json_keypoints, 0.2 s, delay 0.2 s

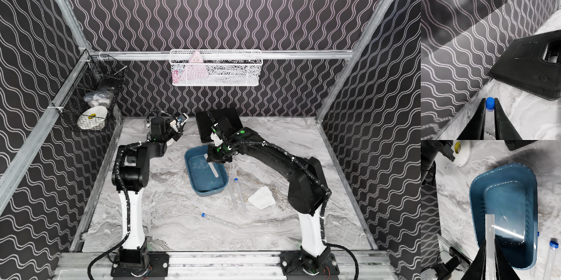R 367 51 137, 17 49 -85, 15 -87 -47, 13. L 608 189 110, 82 -50 -26, -56 -69 -45, 14. Camera -120 54 886, 62 0 -78, -1 -100 0
{"right": {"points": [347.4, -7.9, 239.5, 365.1, 65.2, 144.6, 369.9, 36.8, 129.2]}, "left": {"points": [508.9, 249.6, 141.7, 598.1, 177.3, 102.7, 617.5, 201.1, 118.2]}}

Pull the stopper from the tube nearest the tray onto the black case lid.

{"right": {"points": [343.5, 25.3, 224.7, 389.5, 71.4, 123.5, 394.1, 52.5, 118.9]}, "left": {"points": [555.6, 198.1, 151.1, 643.0, 124.9, 110.7, 660.9, 148.5, 118.1]}}
